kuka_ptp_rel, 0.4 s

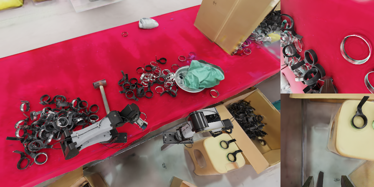R joints -81 87 26 -3 -6 -14, 63 -507 -15, 17 -42 -89, -91 -41 2, 38. L joints -58 42 30 -37 -7 83, 143 42 124, 45 -49 -75, -50 55 -66, 0. Camera -173 36 978, 48 0 -88, -1 -100 0

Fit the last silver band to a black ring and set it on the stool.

R: PTP_REL {A1 12.25, A2 -13.01, A3 -1.30, A4 -11.53, A5 3.08, A6 7.11}
R: GRIP(38.3)
